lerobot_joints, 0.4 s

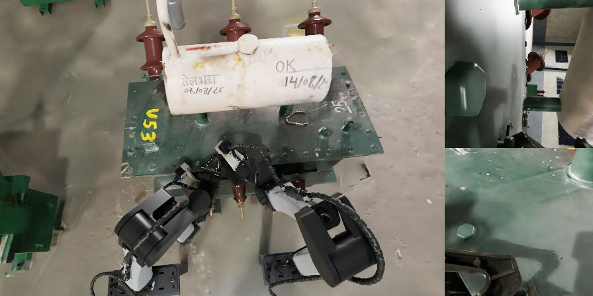R joints 19 94 31 28 -26 -13, 338 -34 17, 55 66 -52, 74 -67 -7, 16. L joints -46 118 24 85 -22 -94, 334 -18 18, 91 -39 -16, 15 -6 99, 76. Camera 58 -22 803, 38 -2 -92, -10 -100 -1
{"right_j1.pos": 19.3, "right_j2.pos": 93.7, "right_j3.pos": 30.6, "right_j4.pos": 27.6, "right_j5.pos": -26.1, "right_j6.pos": -12.7, "right_grip.pos": 17, "left_j1.pos": -45.5, "left_j2.pos": 118.4, "left_j3.pos": 23.6, "left_j4.pos": 84.7, "left_j5.pos": -21.9, "left_j6.pos": -94.1, "left_grip.pos": 82}

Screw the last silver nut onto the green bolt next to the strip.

{"right_j1.pos": 19.2, "right_j2.pos": 92.5, "right_j3.pos": 31.3, "right_j4.pos": 31.2, "right_j5.pos": -26.9, "right_j6.pos": -12.5, "right_grip.pos": 0, "left_j1.pos": -45.5, "left_j2.pos": 117.0, "left_j3.pos": 23.7, "left_j4.pos": 84.8, "left_j5.pos": -21.9, "left_j6.pos": -94.2, "left_grip.pos": 81}
